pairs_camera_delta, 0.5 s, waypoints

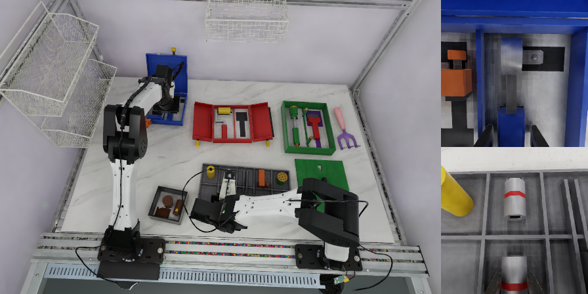R 21 171 863, 3 -17 99, 100 8 -1, 22. L -209 -155 1050, 1 17 98, 100 6 -2, 32. Camera 853, 2 -51 -86

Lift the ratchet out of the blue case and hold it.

R: position x=+0 y=+0 z=+0 rotation rx=+0.0 ry=+0.0 rz=-0.1 grip=-22 | L: position x=+0 y=-1 z=+2 rotation rx=+0.4 ry=+0.3 rz=-0.2 grip=-32
